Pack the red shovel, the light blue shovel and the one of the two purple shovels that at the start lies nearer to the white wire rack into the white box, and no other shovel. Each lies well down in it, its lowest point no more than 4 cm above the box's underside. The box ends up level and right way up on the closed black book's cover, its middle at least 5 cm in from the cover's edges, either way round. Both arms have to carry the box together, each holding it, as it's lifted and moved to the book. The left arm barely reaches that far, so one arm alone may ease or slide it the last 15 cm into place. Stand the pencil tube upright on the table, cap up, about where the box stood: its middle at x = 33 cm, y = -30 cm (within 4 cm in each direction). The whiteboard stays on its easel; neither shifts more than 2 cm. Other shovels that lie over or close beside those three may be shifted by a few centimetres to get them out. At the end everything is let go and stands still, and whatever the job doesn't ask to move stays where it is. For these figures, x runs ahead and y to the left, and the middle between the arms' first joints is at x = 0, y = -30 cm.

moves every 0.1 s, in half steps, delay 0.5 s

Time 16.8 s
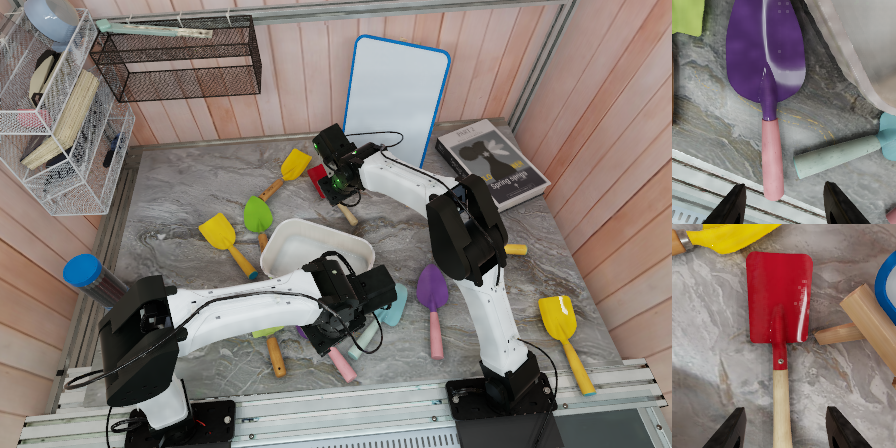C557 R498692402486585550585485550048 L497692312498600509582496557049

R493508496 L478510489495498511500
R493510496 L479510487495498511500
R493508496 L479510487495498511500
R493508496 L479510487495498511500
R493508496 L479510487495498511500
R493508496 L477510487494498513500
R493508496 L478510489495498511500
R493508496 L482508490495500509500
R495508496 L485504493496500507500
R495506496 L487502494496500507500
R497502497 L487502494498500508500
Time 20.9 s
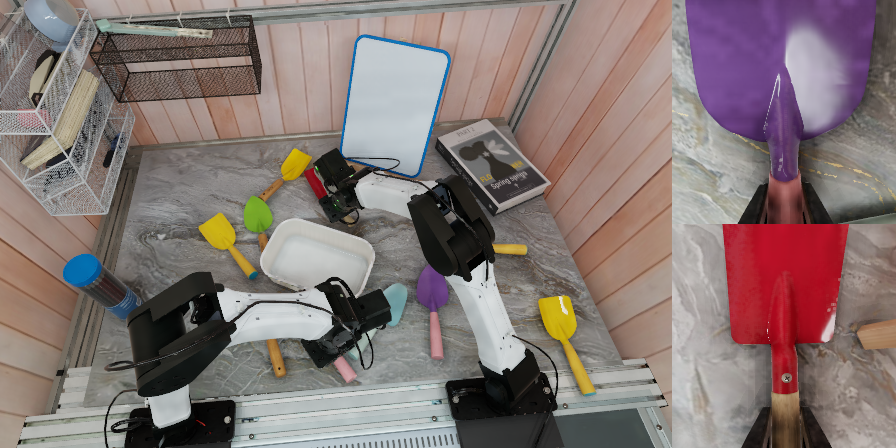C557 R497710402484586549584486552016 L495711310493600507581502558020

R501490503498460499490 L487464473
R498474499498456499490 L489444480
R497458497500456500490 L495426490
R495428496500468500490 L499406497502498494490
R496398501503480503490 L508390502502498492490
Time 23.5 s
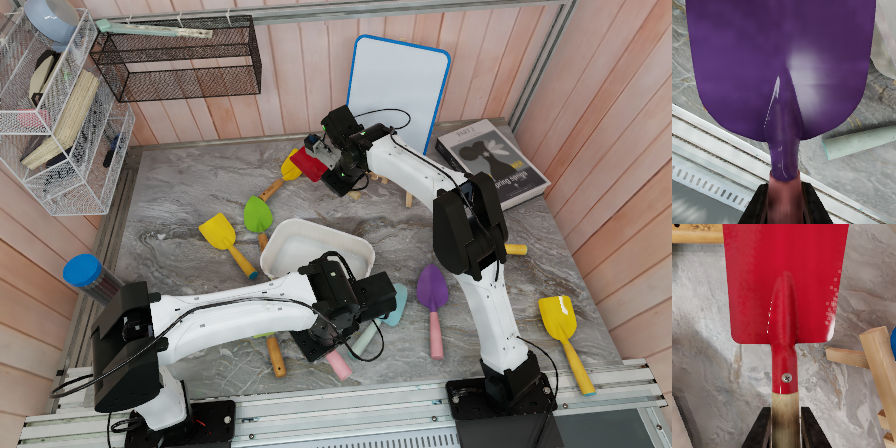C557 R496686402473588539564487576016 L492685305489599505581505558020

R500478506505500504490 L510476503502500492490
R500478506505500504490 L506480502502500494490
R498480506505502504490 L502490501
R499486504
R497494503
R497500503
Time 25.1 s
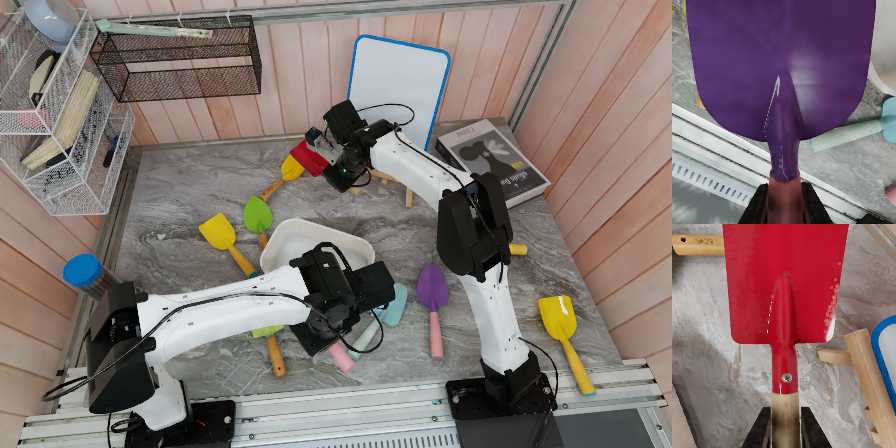C557 R497683402471587541564486575016 L493680309495600507579500562020

R499504502 L494526588496468505490
R497504501 L494528586496468505490
R497504501 L493530577494470506490
R497504501 L492544565494474506490
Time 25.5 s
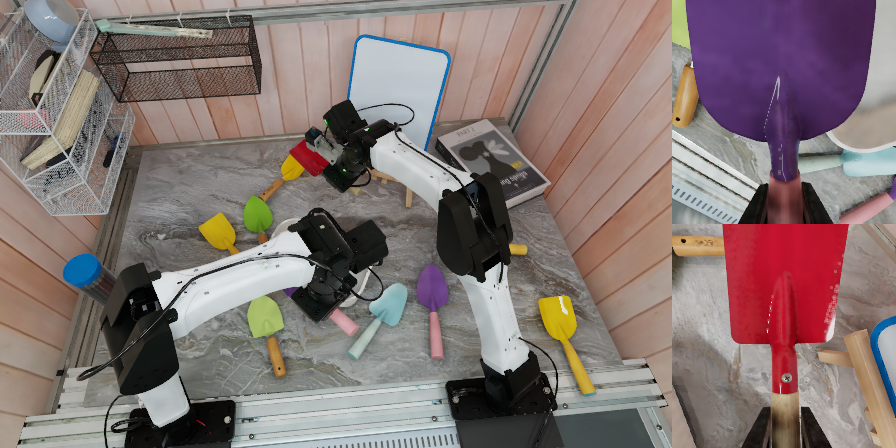C557 R497683403471587541564486575016 L493680324495600507568499573020

R499504502 L492558554494478506490
R499504502 L491578531494484506490
R499504502 L496590520494490505490
R499506502 L501594511497494503490
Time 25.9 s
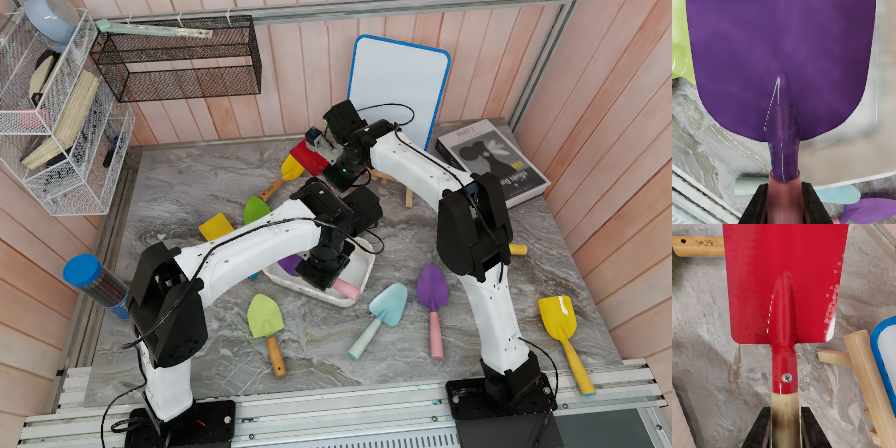C557 R497683403471587541564486575016 L493681339495600506555498584020

R497506501 L500600506497496503490
R498506499 L500600506
R500506500 L500600506
R499506502 L500588508
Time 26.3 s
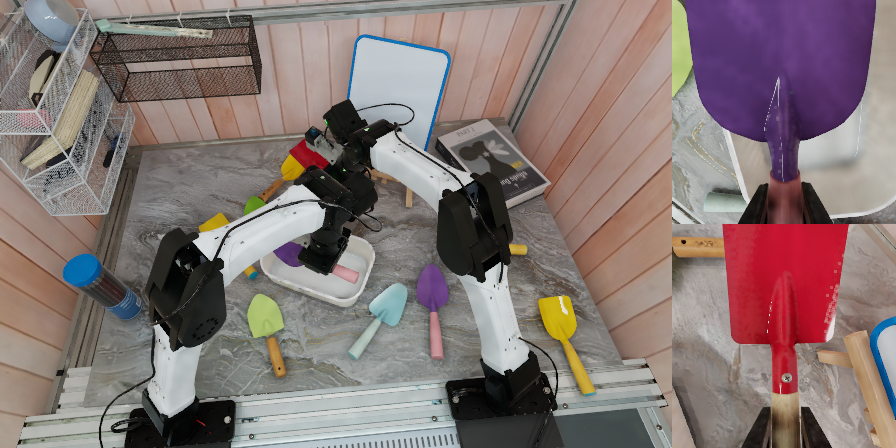C557 R497682403471586541564486575016 L492686347493600504546499589020

R500506500 L498580506
R500506500 L498562506497498503517
R500506500 L495548503497498503517
R500506500 L494540500497498503515
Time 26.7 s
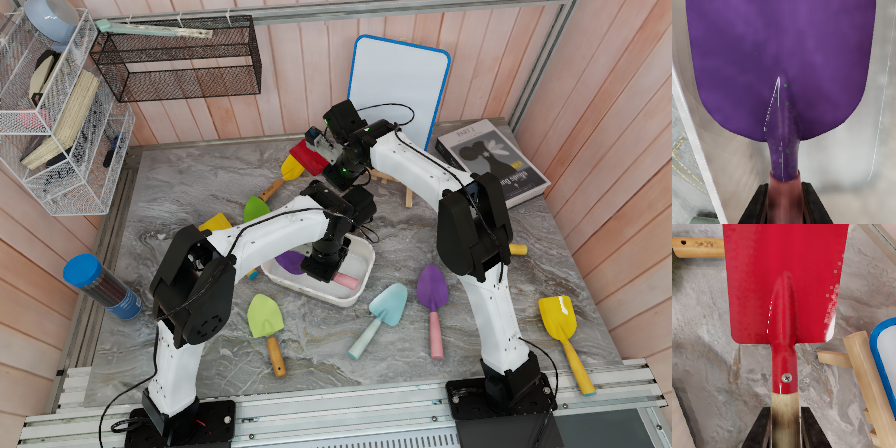C557 R497682403471586541564486575016 L492696347492600504545500589020

R500506500 L490538499494498505500
R500506500 L489538496494498506500
R500506500 L487536496494498506500
R502506501 L487508496494498506500
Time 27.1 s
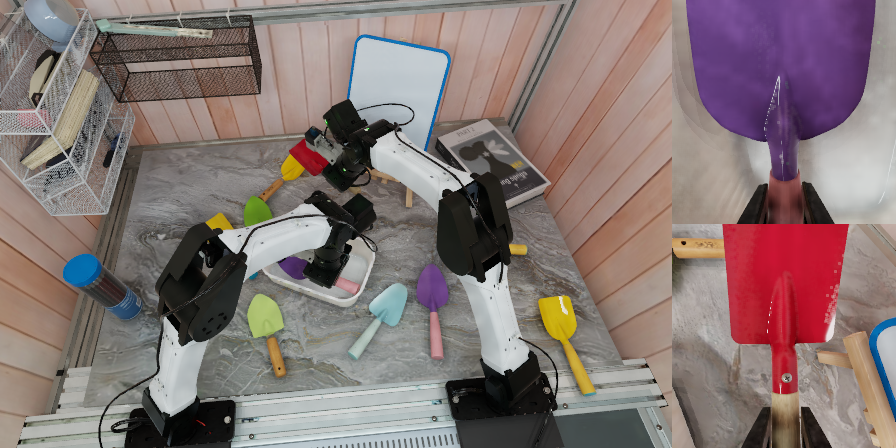C557 R497682403471586541564486575016 L493702347493600505545499589028

R502506501 L487478496494498506500
R503506499 L484450497496500507500
R501506498 L481428500498504506500
R503506499 L475422501500506506500
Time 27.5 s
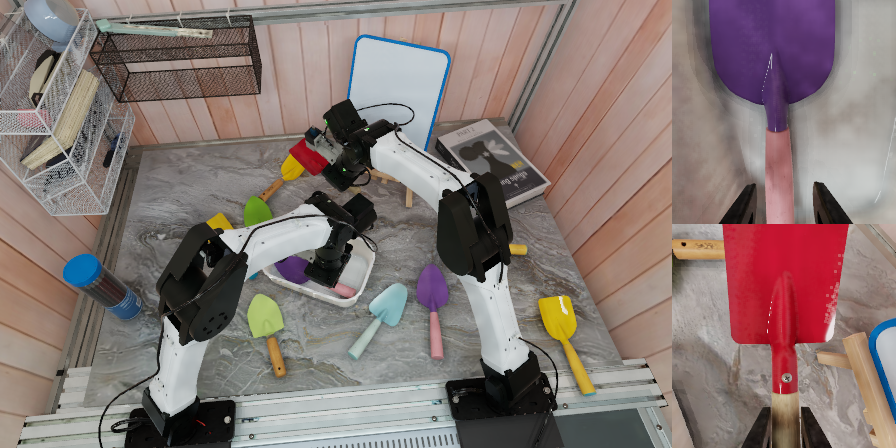C557 R496682403471586542564486575016 L493703348494600505545498589035

R503506499 L456432505508518509500
R502506501 L440450513516530509500
R503506499 L427476519521540513500
R503506499 L425496525524546516500
R503506499 L435506534529550515500
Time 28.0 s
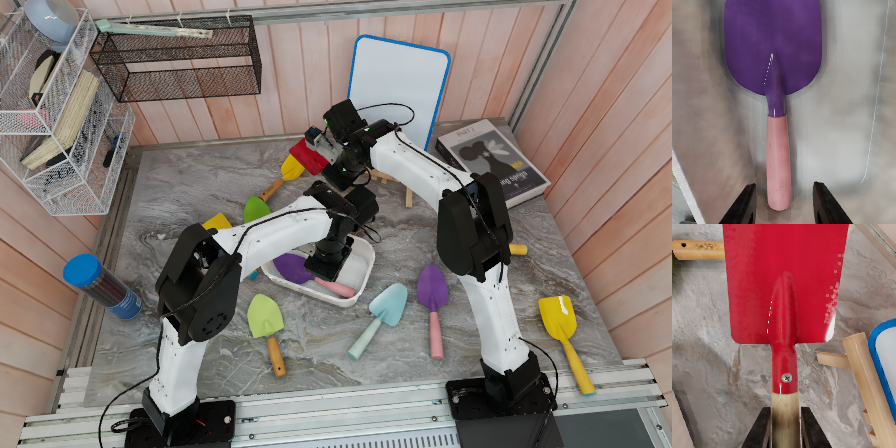C557 R496682403471586542564486575016 L493695348494600505545499589035

R503506499 L443508541532552512500
R503506499 L447504544534552511500
R503506499 L449498549537550509500
R499508475494492498490 L451498550537550509500
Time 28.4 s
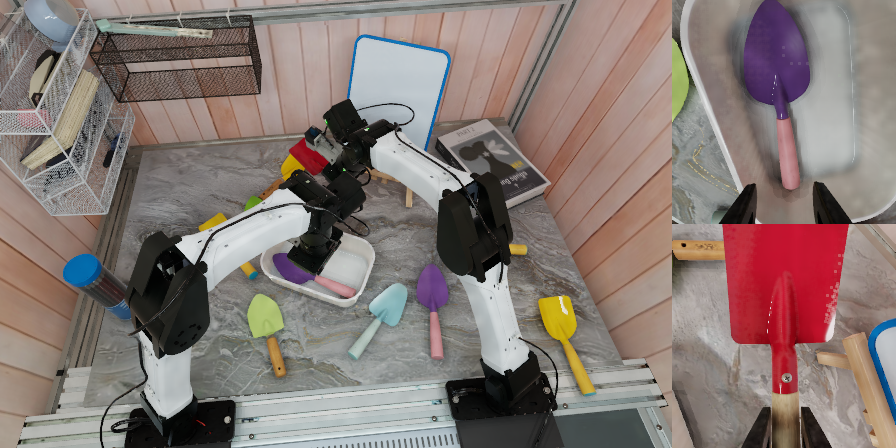C557 R496682403471586542564486575016 L486685348494599512556493583035

R499510449493486496490 L454498548537552509500
R499510422489476495490 L459498546534548511496
R491498407489470496490 L465498546532544510500
R482490404490466499490 L472496544531540509500
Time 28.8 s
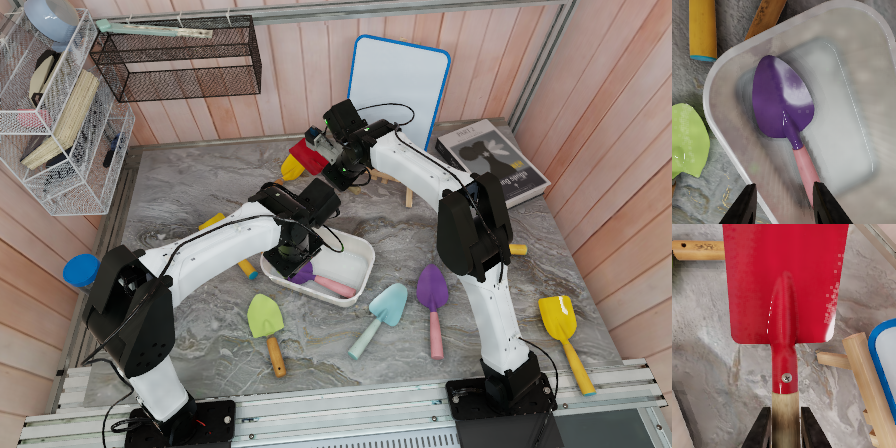C557 R496682403471586542565486575016 L477685349494597524573488567035

R481494400489464501490 L473498540529536509500
R486502395486462498490 L474498538529536507500
R491508395484462497490 L474498536528536504500
R491506422489470496490 L486498531522528503500
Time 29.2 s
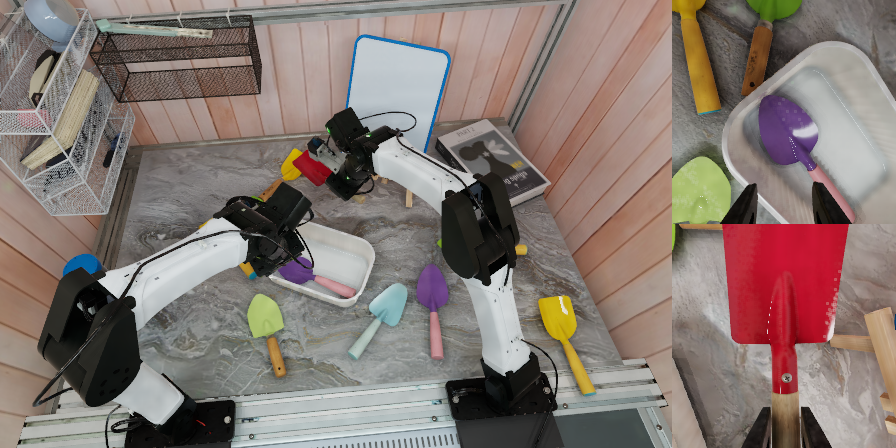C557 R499686396472589536561488578016 L469684352500593537586482547033

R494508419487470496490 L488496532522530503500
R494510410485470495490 L486498531525534501500
R499512403483468495490 L478500529524534503500
R496524411485472495490 L472496531529538503500
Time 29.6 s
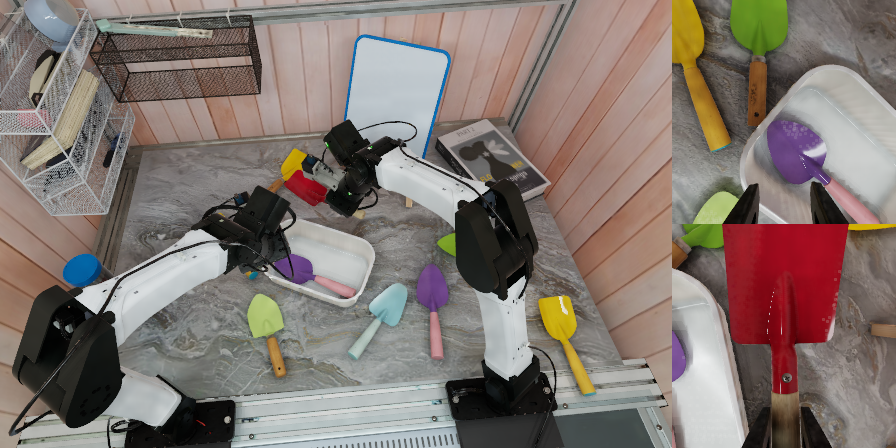C557 R497684382467590528549491587016 L463684355503589546593481530032

R497536424487474496490 L474490538532546504500
R500556448489482496490 L467490540536550505500
R497562468492486500490 L471488539536552505500
R495546484495490503490 L485486535532544504500
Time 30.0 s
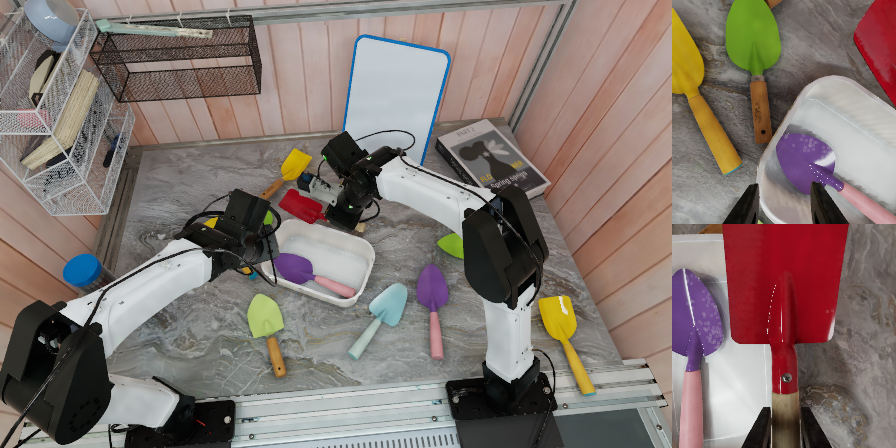C557 R496685372466592520538494592016 L459683357508585552597480517032

R490542491497492503490 L494486532529540503495
R490542493497492501490 L497486529527536502495
R494546492496494501490 L492488525525532501500
R495548488494494498490 L493492521523528501500
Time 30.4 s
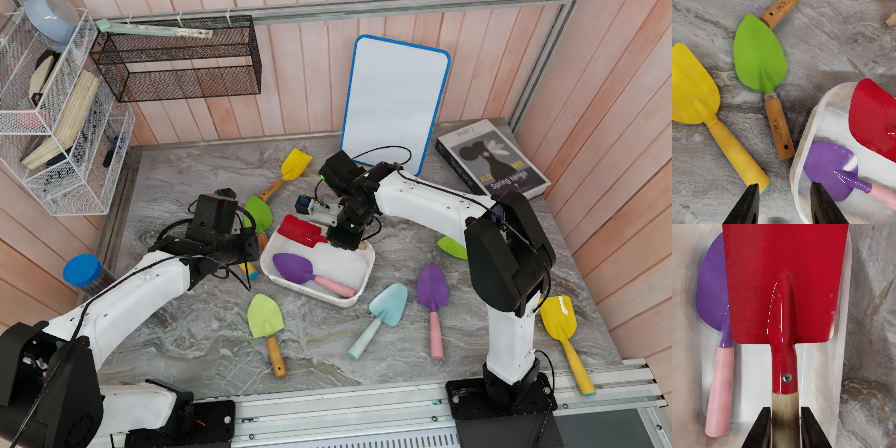C557 R496690362467594512530499595016 L451684359516580558598481500032

R498546487492494498490 L498492518521524500500
R498546487490494497490 L501492517519520500500
R498550485491494495490 L501492517519516500500
R501554484489494495490 L499494516516514501500
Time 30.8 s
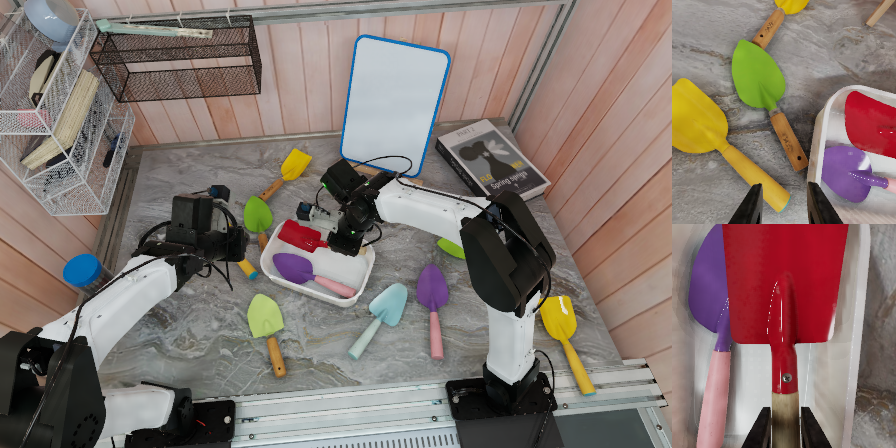C557 R496694362465593513529498596016 L447683362524576561597483483028

R502556482489494495490 L497496516516512501500
R502550482489494495521 L497496516515510500500
R501542484491494495521 L500498515513508500500
R501538484491494495518 L502498513513506500500
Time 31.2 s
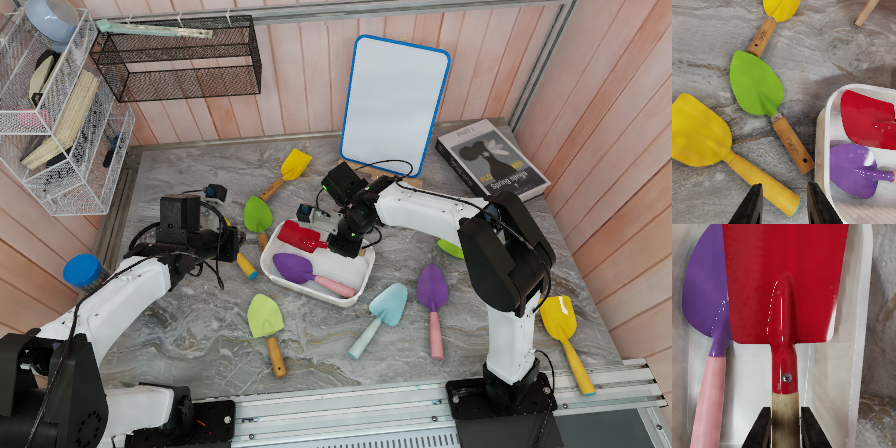C557 R495696362464592514529497596016 L446682363529573562595484474028

R503538482489494495500 L502500513511506499500
R505538478487494494500 L502500513511504499500
R505538478488494492500 L502500513511504499500
R507540479488494492500 L500500513511504499500
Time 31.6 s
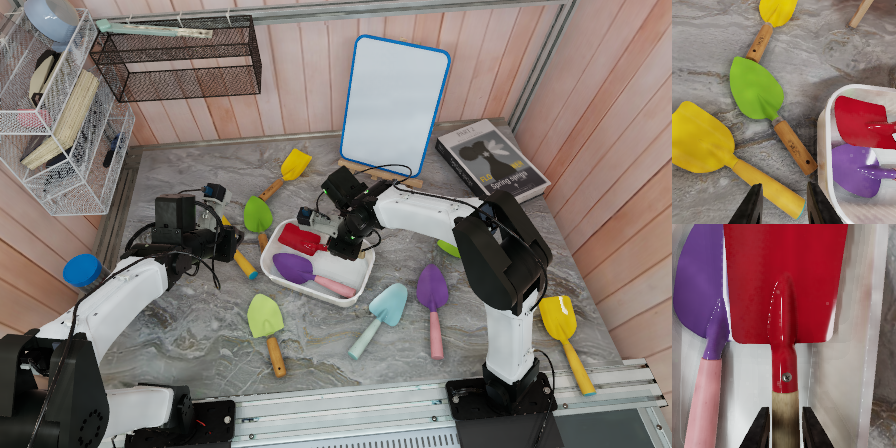C557 R495698362464592514529497596027 L445682363531572562594485470028

R507538479488494492500 L500500513511504499500
R507538479488494492500 L500500513511504499500
R507538479488494492500 L500500513511504499500
R507540479488494492500 L500500513511504499500
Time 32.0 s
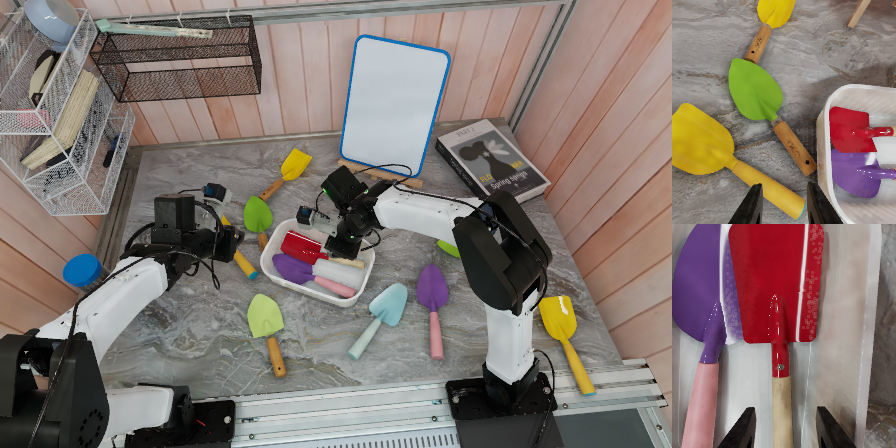C557 R495698363463592515529496596036 L445681363532571562594485469028

R507538479488494492500 L501500511509502499500
R506534481489494495500 L502496513509502499500
R506528481491494495500 L503496511506502500500
R506526481491494495500 L501498509
R505526483491496495500 L500500506
R505524485491496495500 L500500506
R505524485491496495500 L500500506
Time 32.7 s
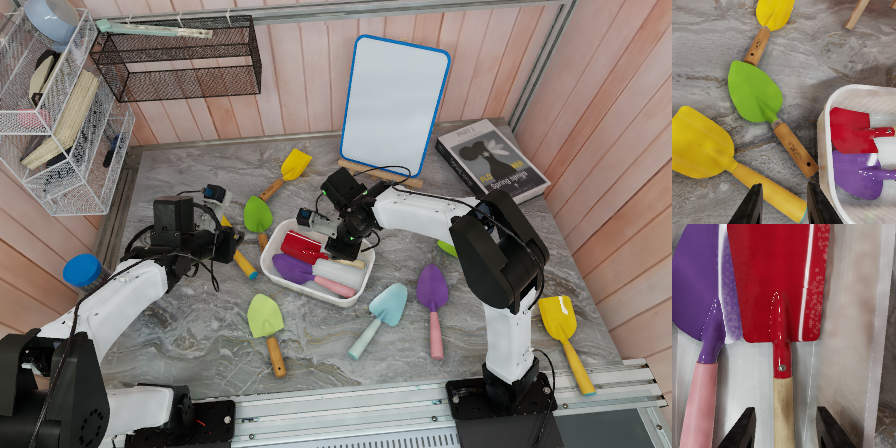C557 R495700363464592513528497596036 L445682363533570564593486467028

R505524485491496495500 L500500506
R505524485491496495500 L500500506
R505524485491496495500 L500500506
R505520485493496496500 L501502504
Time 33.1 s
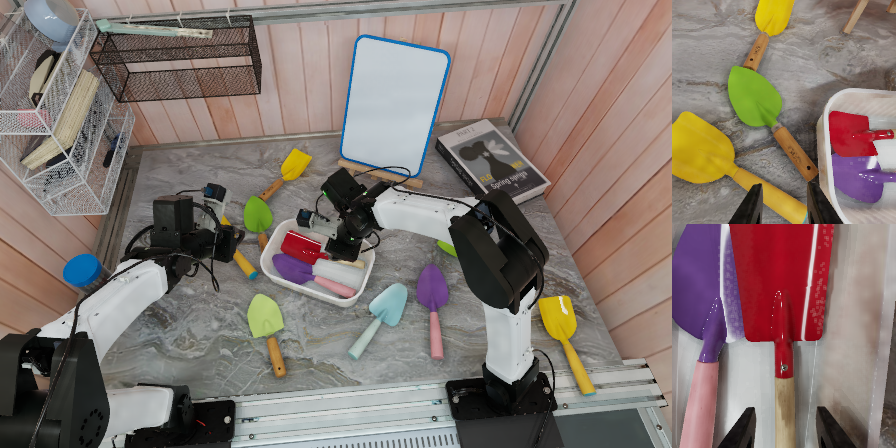C557 R495700362464592513528498596036 L445681364533569565593486466028

R504514489495498496500 L499502504
R502506492
R502504492
R502504492
R502504492
R502504492
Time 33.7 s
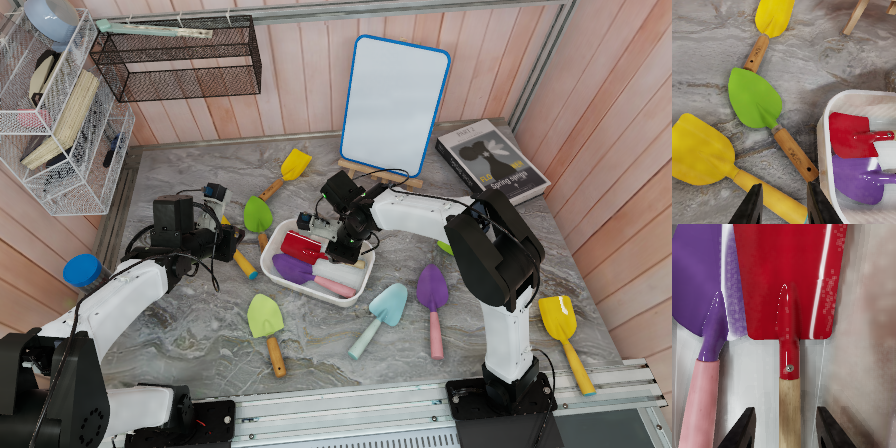C557 R495702361465593510527500596036 L445681364533568565593487466028

R502504492
R502504492
R502504494
hold
R500470500
R500440500
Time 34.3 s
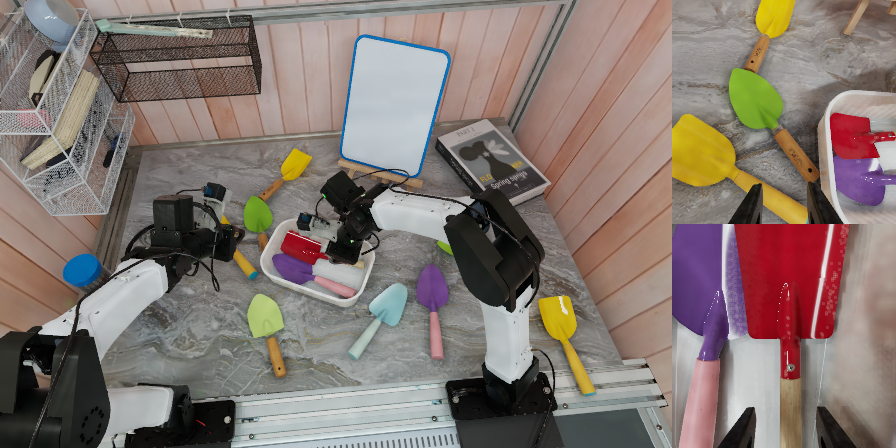C557 R495702361465593510527500596036 L445681365533568565593487466028

R497440501
R499416497503512503500
R505404485501524503500
R512408474499540502500
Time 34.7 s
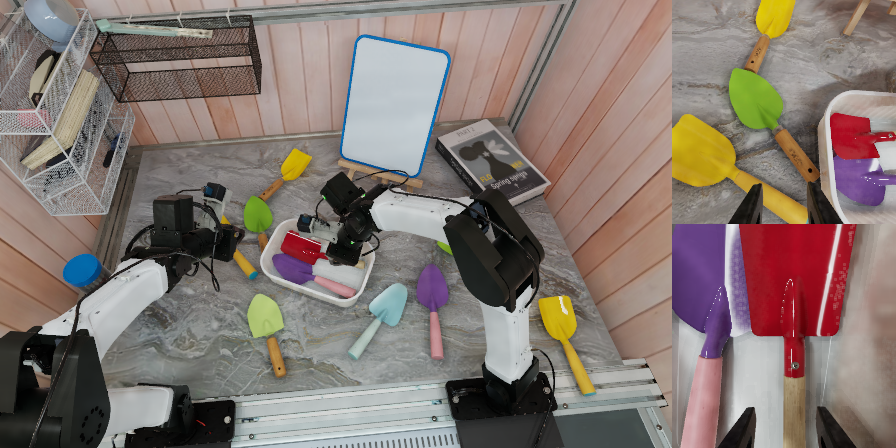C557 R496703360466593509527500596036 L445681365533568565593487466028

R516418476501550503500
R520442477502558501500
R529468473499562497500
R531480474497564497500
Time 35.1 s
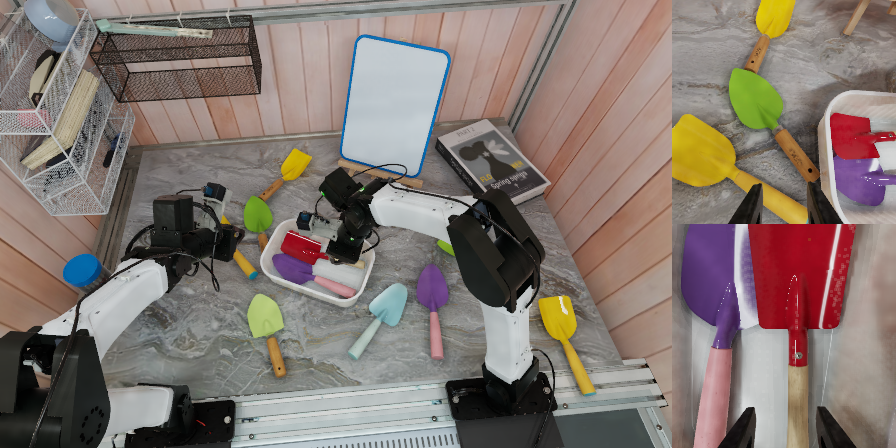C557 R497699358468595506528503596036 L445681365533568565593487466028

R530480478497564497500
R526474483501564498500
R524472484501564498500
R524472482503564499500
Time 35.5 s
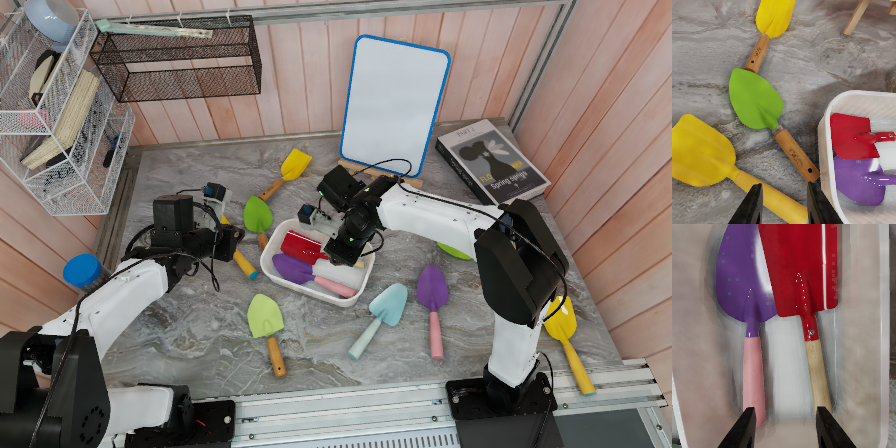C557 R497690353469595511546505589036 L445681365533568565593487466028

R527474481501566498500
R529476482501566498500
R529476482501566498500
R531476482503566499505
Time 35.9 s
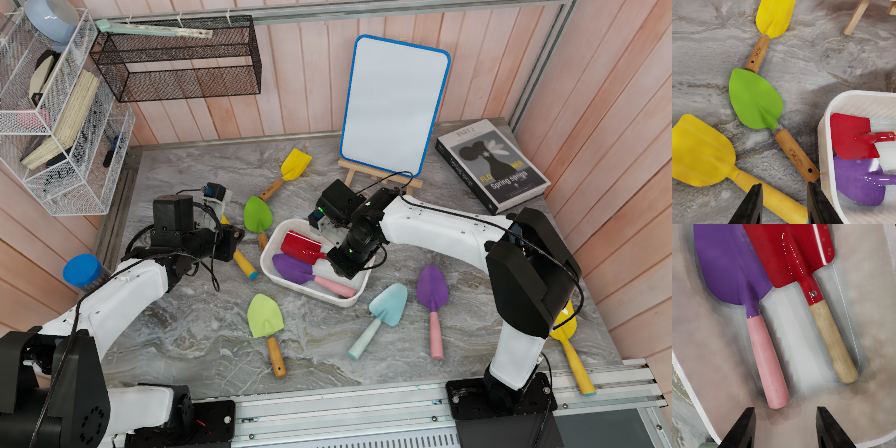C557 R501691347476596513567507574036 L445681365533568565593487466028

R531476480503564499505
R531476480503564497500
R531476482503564497500
R531478482503566497500
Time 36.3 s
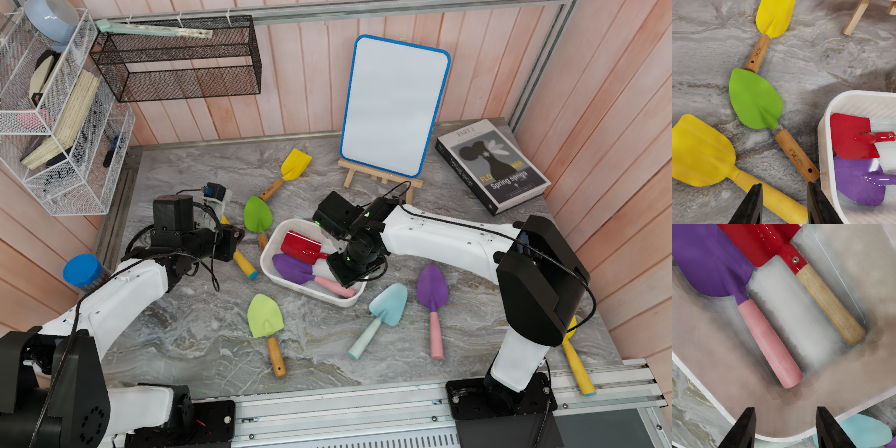C557 R503690341483597515585507552036 L445681365533568565593487466028

R533478481501566496500
R534478479501566496500
R534478477503564497500
R534478477504564495500
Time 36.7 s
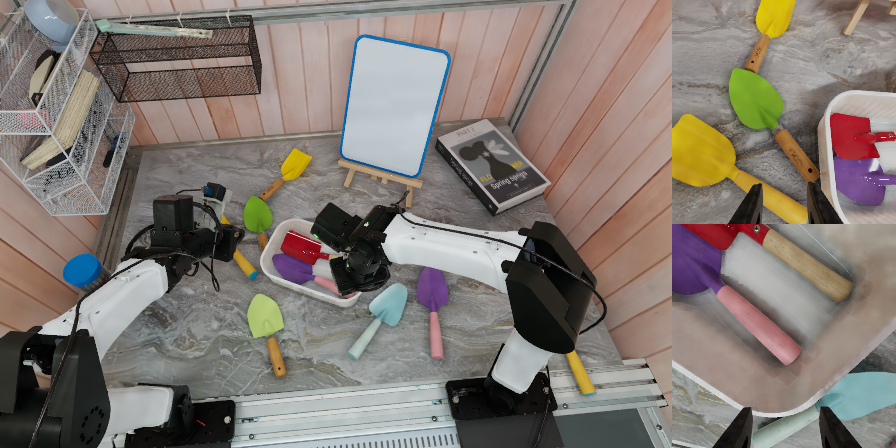C557 R505690336489598515596506528040 L445681365533568565593487466028

R535478475504564495500
R537480476502564494500
R537482476502564494500
R539488475502562494500
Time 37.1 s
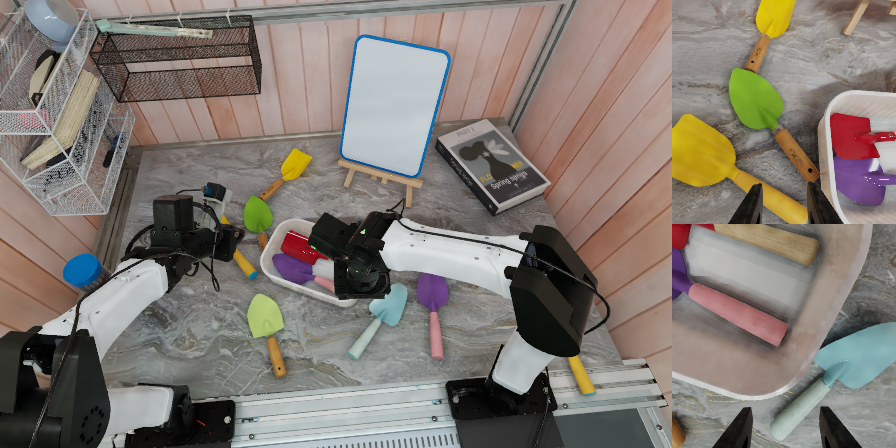C557 R508689332496599514600504500040 L445681365533568565593487466028

R536492473504556495500
R532492478504546495500
R524494489505536497500
R520496498504526499500
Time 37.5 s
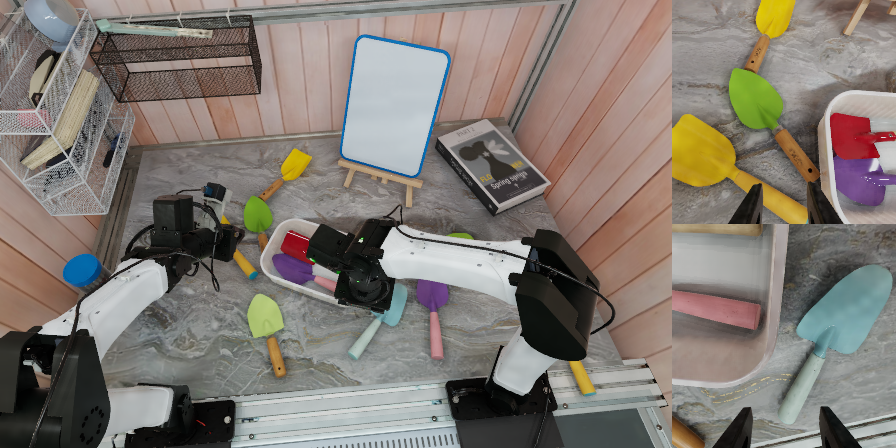C557 R510689326502599511596501473040 L445681365533568565593487466028

R517500499506520500500
R513500500506516502500
R508500502508514502500
R505500504508512502500
